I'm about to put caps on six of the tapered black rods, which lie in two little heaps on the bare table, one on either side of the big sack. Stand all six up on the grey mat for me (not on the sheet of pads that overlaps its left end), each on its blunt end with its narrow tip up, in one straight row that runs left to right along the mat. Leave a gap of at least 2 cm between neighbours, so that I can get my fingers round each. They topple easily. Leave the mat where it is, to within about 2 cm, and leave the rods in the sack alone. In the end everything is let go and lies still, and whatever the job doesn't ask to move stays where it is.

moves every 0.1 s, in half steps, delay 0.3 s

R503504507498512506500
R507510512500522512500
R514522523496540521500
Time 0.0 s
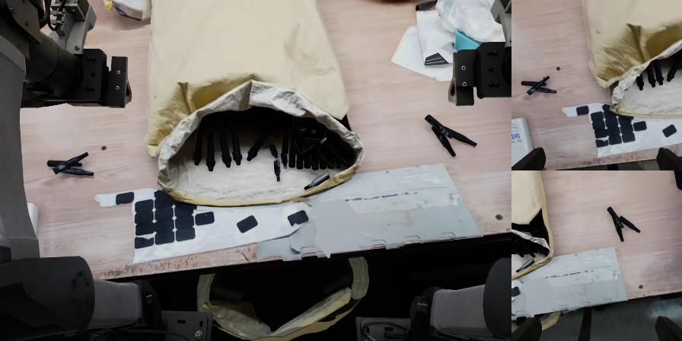C557 R574607349504589545600498495092 L435605354500588547600502496092

R520528532496552528500
R526542541494564534500
R530548546494572539500
R530554550492578542489
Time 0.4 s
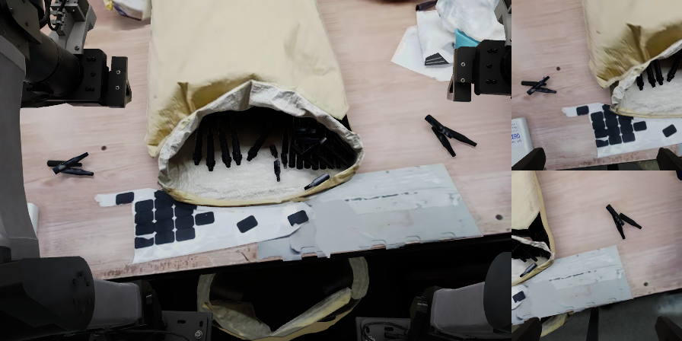C557 R575609351503591542599503485092 L435605354500588547600502496092

R529558552491580544489
R526560552491580544484
R527558551491578544490
R525556550492578545486
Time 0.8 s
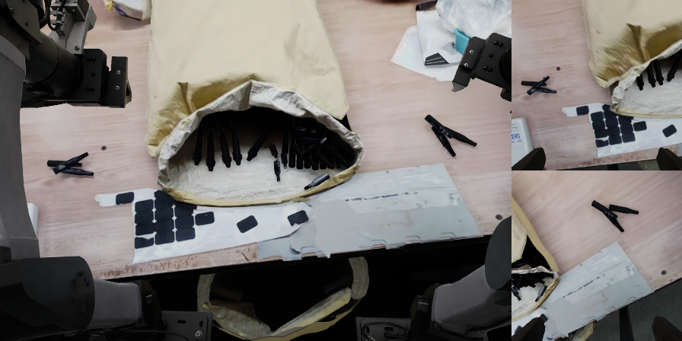C557 R580617357502594535587516453084 L435605354500588547600502496092

R527556551491578544490
R526554552492578542485
R525552554493578541490
R525550554493580541486
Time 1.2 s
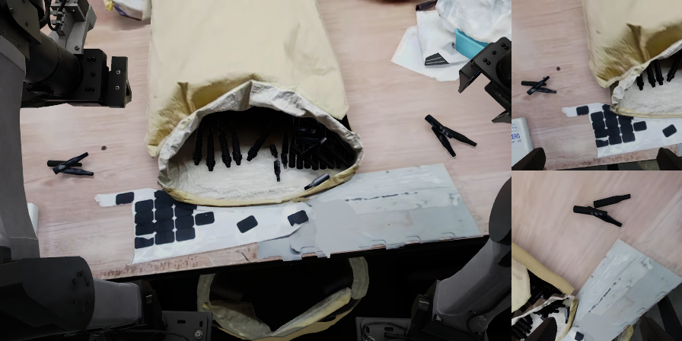C557 R585628363495596527559525423065 L435605354500588547600502496092

R526548555493580541490
R528550556493580541486
R528552553492580542490
R529554552490578541487
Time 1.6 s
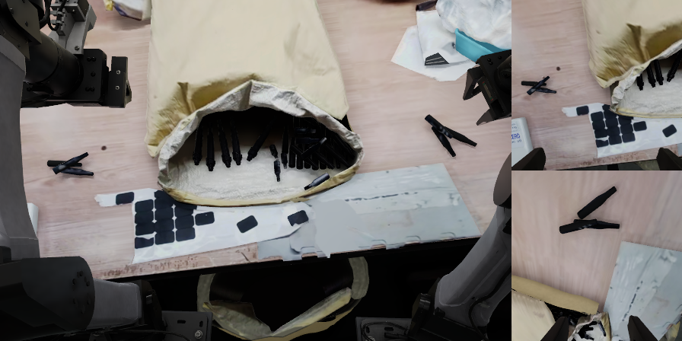C557 R589639370487596523521525406046 L435605354500588547600502496092

R527554551490578541492
R526552548490572538500
R525552542491566537500
R523546534491556532500
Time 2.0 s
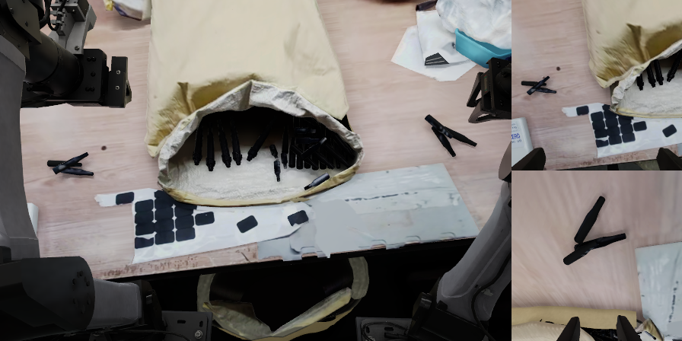C557 R594650377480595523481519404029 L435605354500588547600502496092

R522544528490548530500
R518536521492538523500
R515530517494530520500
R507522507495518516500
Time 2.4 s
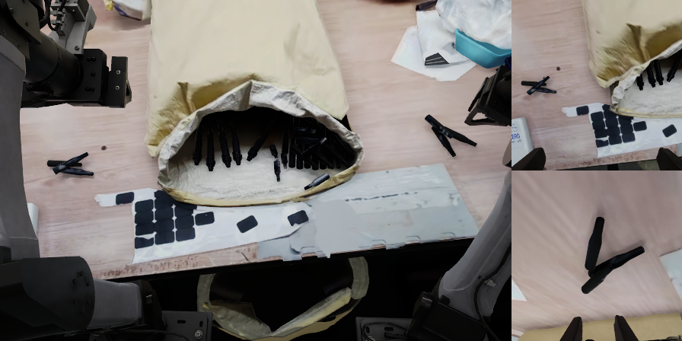C557 R599660383474593525451510414027 L435605354500588547600502496092

R506518502494510513500
R503510499496506509500
R500506500496504509500
R497502498497504508500
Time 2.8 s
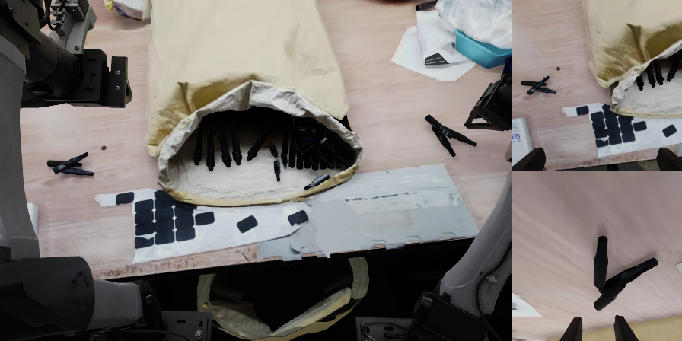C557 R602665385471592526440504420027 L435605354500588547600502496092

R496502500497504508500
R497502498497504508500
R495502497497504508500
R497502498497504508500
R496502495496502507500
R496502495497502505500
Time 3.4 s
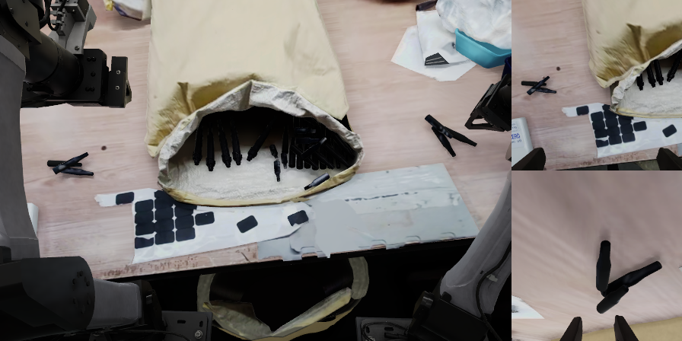C557 R603666385471592526439503421027 L435605354500588547600502496092

R493500493
R494500491
R495500492
R497500493
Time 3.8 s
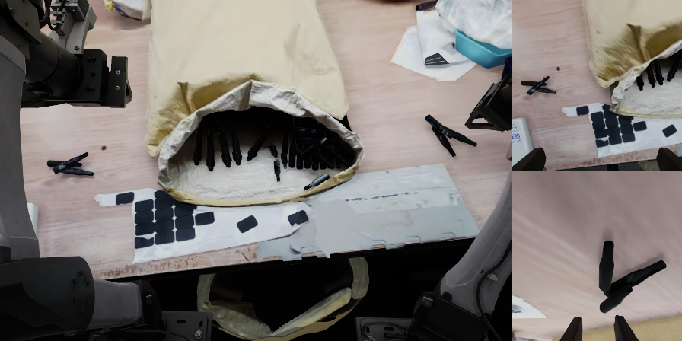C557 R603666386469591527438502422027 L435605354500588547600502496092

R498500496
hold
hold
hold
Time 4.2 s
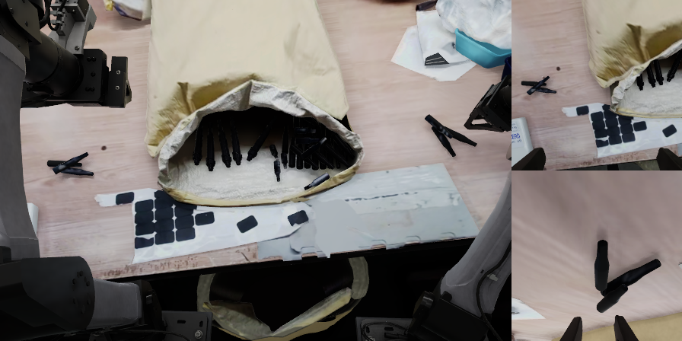C557 R602666385468591526438501422027 L435605354500588547600502496092

R499512497
R498526496498498499500
R498538496
R500544500
R503546507500498496500
R506546509
R507538512503498495500
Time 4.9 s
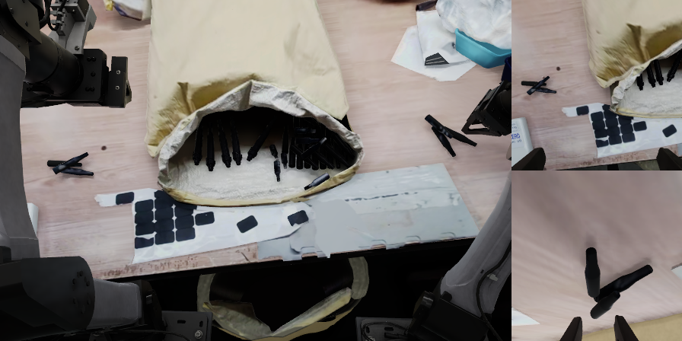C557 R601668383467591524438498422027 L435605354500588547600502496092

R506538509
R506534509503498495500
R506534509
R506534509
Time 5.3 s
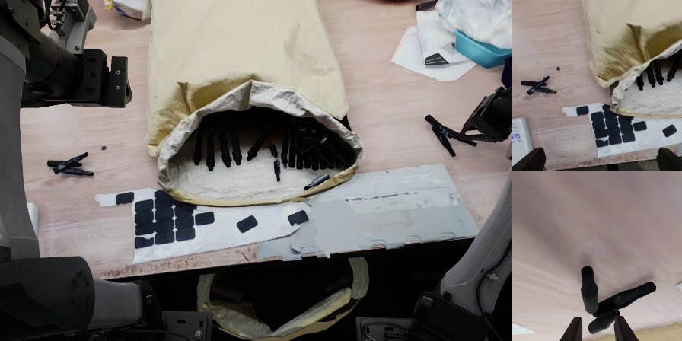C557 R601673383467591523438497422027 L435605354500588547600502496092

R505534508
R505532508
R505528508
R505524508
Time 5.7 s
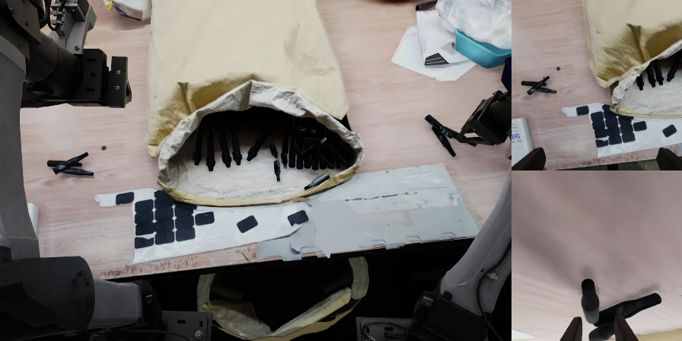C557 R601675383467591524438497422027 L435605354500588547600502496092

R506522506
R504520505
R504520505
R502520504
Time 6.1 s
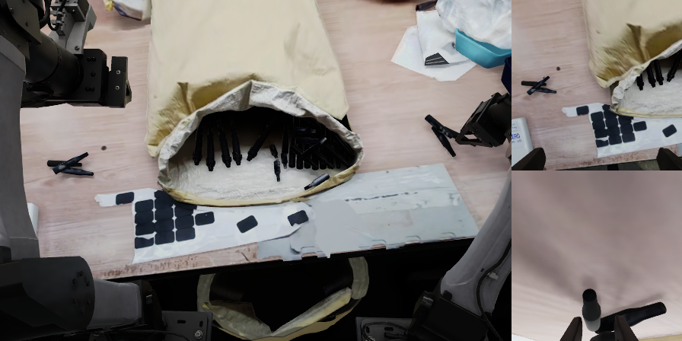C557 R601677383467591524438498422027 L435605354500588547600502496092

R502516504
R502510504
R503504502
hold
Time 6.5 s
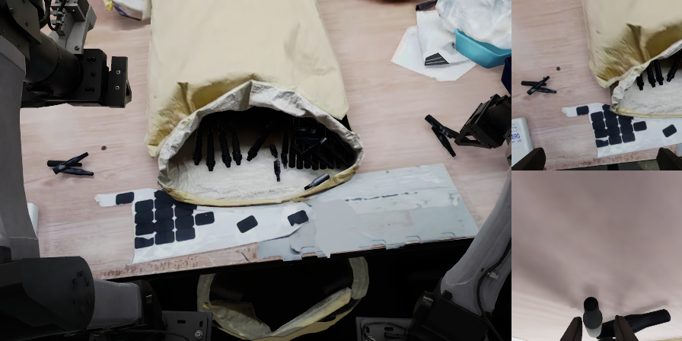C557 R601678383467591524438498422027 L435605354500588547600502496092

hold
hold
hold
R501498498498498499479 L491510503494508506500
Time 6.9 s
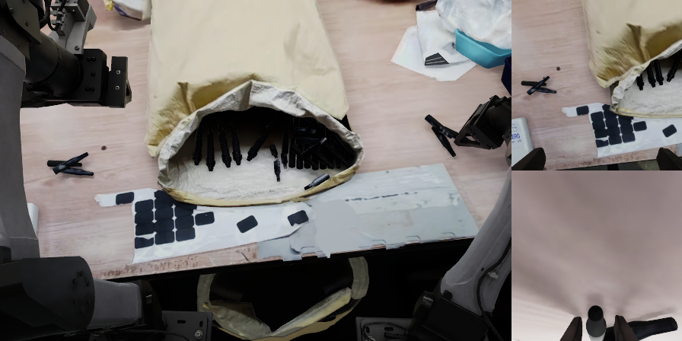C557 R602679384468591525438499422027 L435605354500588547600502496092

R500498500498500499479 L481522507488518511500
R500498500498500499491 L460542515478528519500
R501498498498500499493 L442558520469536525500
R503498499498500499493 L423572524460542529487
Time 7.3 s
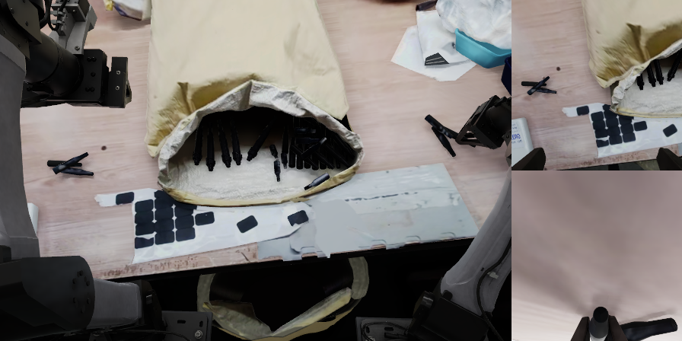C557 R602679384468591525438499422014 L434606354500589546600503495092

R501498498498500499493 L410580525455546533487
R499490494497500501490 L398586525450548534480
R497482491494500501490 L391588522447548535486
R497464486492500502490 L386590522445548534480
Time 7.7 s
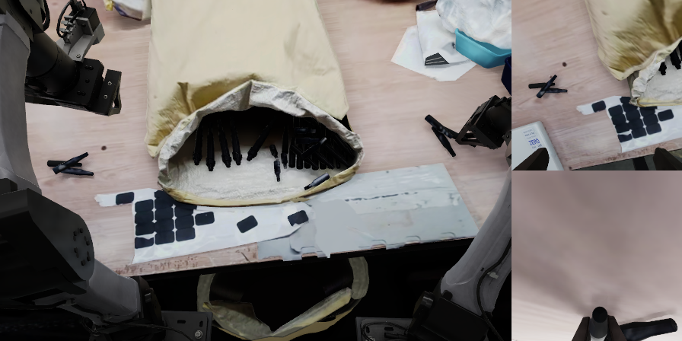C557 R602679384468591525438499422014 L425616359497595532597510479083

R498446484493500500490 L385590519445548534486
R505430489495492478490 L387590517444548531480
R508418488497484453490 L385590519446548529486
R493402486500474438490 L396584521449544527480
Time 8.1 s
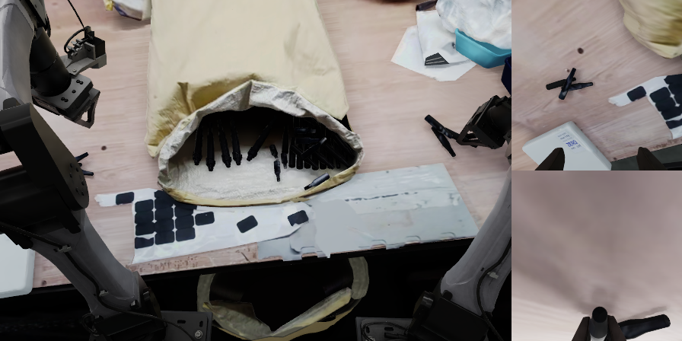C557 R602678383468592522438497422014 L409632366488599508588515456057

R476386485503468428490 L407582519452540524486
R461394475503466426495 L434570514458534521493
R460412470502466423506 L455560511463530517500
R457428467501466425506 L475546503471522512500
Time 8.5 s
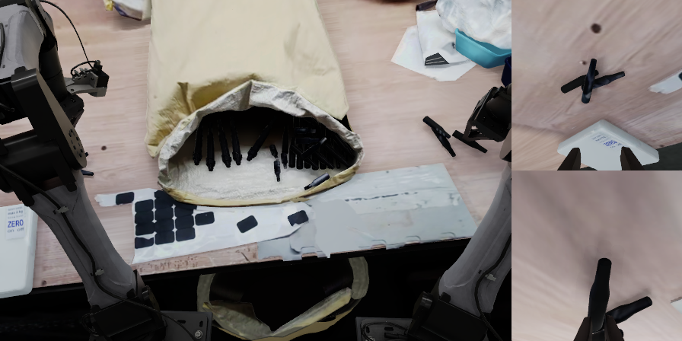C557 R601671381484598516445505417006 L394649372476596487575511435031

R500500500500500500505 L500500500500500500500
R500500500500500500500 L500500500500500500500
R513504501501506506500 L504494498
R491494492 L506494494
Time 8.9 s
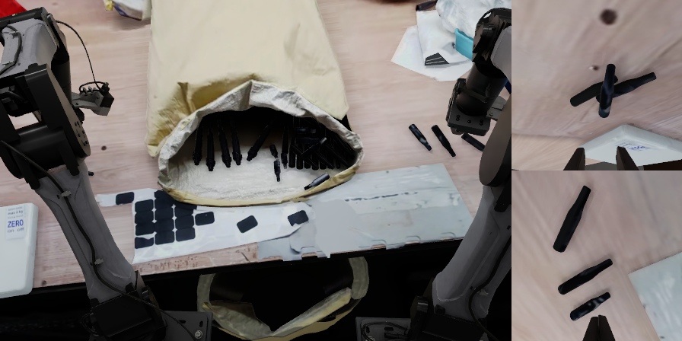C557 R590661375512599512467515407002 L387660375468592478567506426027

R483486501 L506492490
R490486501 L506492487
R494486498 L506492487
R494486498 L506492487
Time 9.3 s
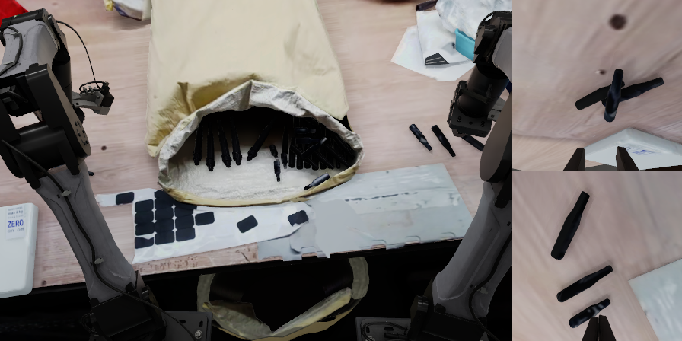C557 R592663375510599510464513407002 L386660376467592480567507426027

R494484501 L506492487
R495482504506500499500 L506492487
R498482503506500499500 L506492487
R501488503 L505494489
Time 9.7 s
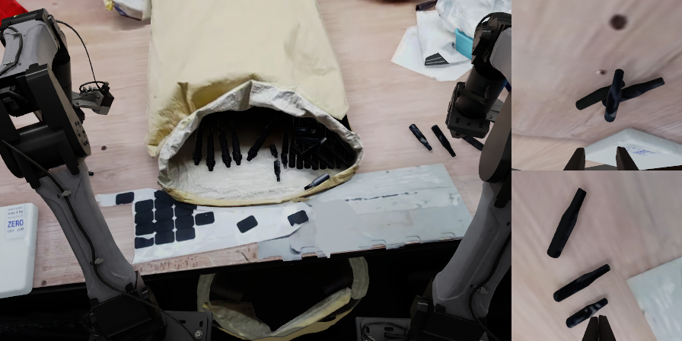C557 R592664375510599509465512407002 L386660376467592480567508426027

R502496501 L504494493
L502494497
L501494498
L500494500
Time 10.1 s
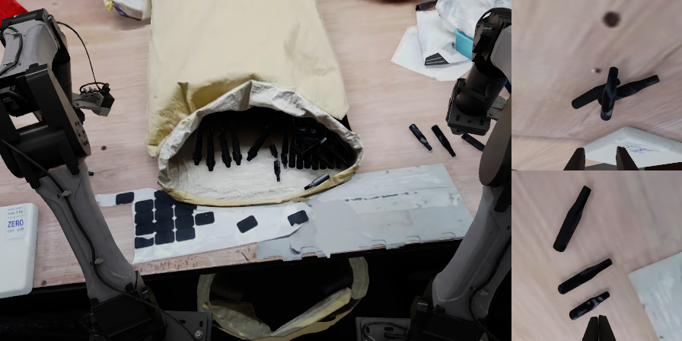C557 R591661375511599511465515407002 L387660375468592478567506426027

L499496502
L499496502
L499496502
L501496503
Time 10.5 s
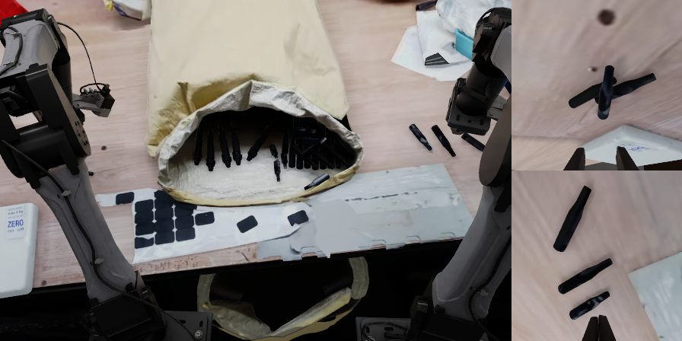C557 R591661375511599512465515407002 L387660374468592477567505426027

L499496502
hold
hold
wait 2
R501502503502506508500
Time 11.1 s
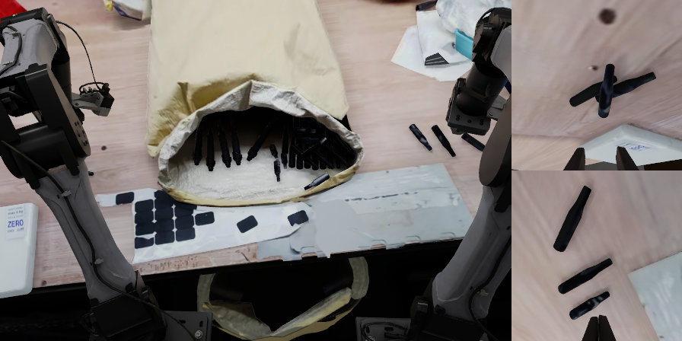C557 R591661375511599512465515407002 L387659374468592478567505426027

R501504506503512514500
R504506512507522526506
R514506516509530534506
R525508523509540541510
R529512526509544546508
R531516522507544548513
R531518518506542547509
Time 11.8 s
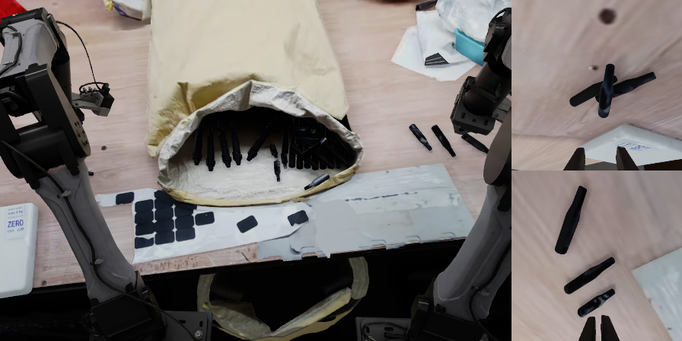C557 R593661376503599515455515412008 L387659374468592478567505426027

R530518517505536541512
R527520517505530537507
R519524512502522530500
R514528511503518525500
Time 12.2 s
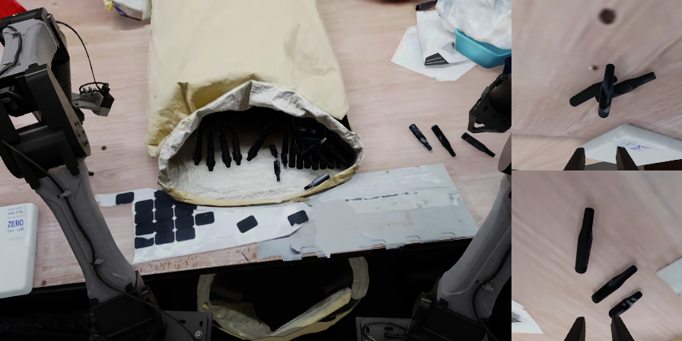C557 R602662379491597521434510426024 L387659374468592478567505426027

R510528506499512521500
R508530503497508515500
R504522505498504511500
R500516504499502509500
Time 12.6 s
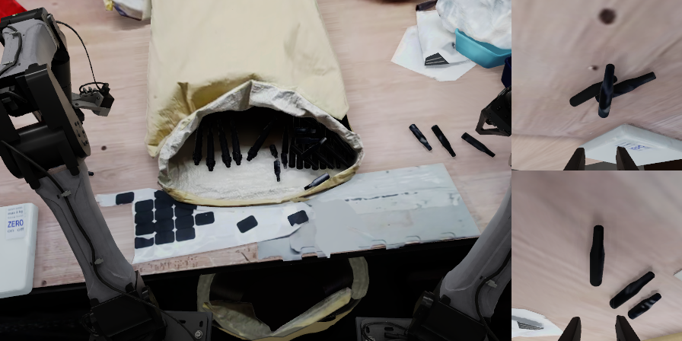C557 R607665380484596525425504434029 L387659374468592478567505426027

R497512505499502509500
R498512506499502509500
R497512505499502509500
R497512505499502509500
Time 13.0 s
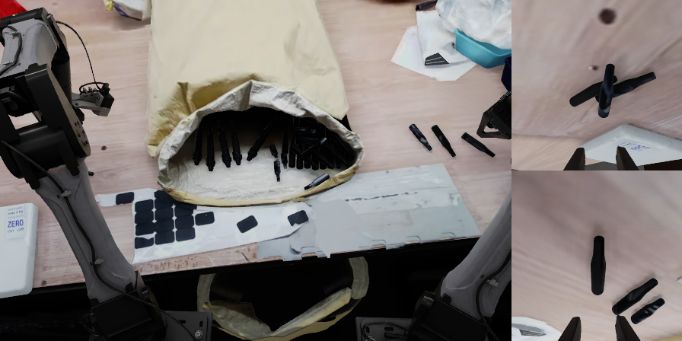C557 R609667380483595524423502436029 L387659374468592478567505426027

R496510502499502509500
R497504501498502506500
hold
R497498498
R495500497
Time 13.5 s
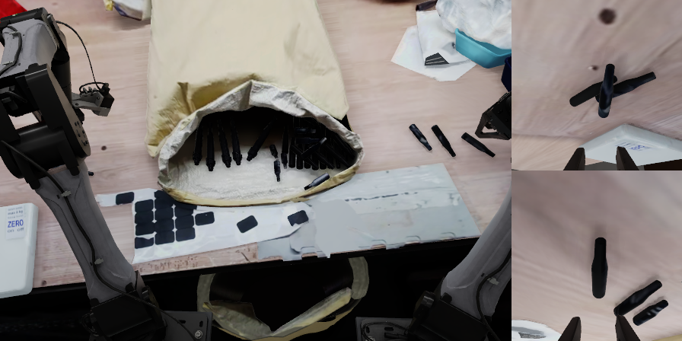C557 R609668381480595524423500436029 L387659374468592478567505426027

R497502498
hold
hold
hold
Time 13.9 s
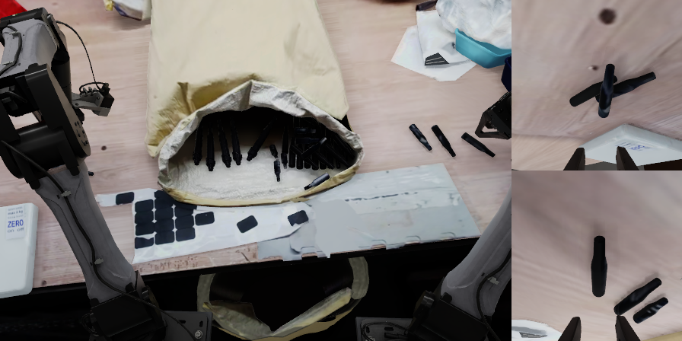C557 R608668381479595524423499437029 L387659374468592478567505426027

R495518504
R491532506
R493534507
R496540507
R496540507502498497500
R495536508
